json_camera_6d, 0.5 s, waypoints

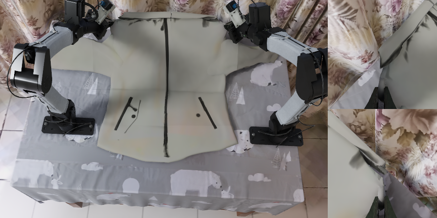R 252 -329 1251, -49 -35 80, 75 -64 18, 9. L -212 -344 1253, 59 -30 75, 63 75 -19, 10. Camera 1144, 0 -43 -90
{"right": {"position": [0.252, -0.329, 1.251], "rotation": [-0.450, -0.688, -0.570, 0.750, -0.637, 0.178], "gripper": 0.009}, "left": {"position": [-0.212, -0.344, 1.253], "rotation": [0.507, -0.585, -0.632, 0.633, 0.751, -0.188], "gripper": 0.010}}

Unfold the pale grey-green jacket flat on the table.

{"right": {"position": [0.255, -0.320, 1.249], "rotation": [-0.454, -0.674, -0.583, 0.745, -0.646, 0.166], "gripper": 0.000}, "left": {"position": [-0.198, -0.342, 1.256], "rotation": [0.512, -0.567, -0.646, 0.598, 0.775, -0.206], "gripper": 0.000}}
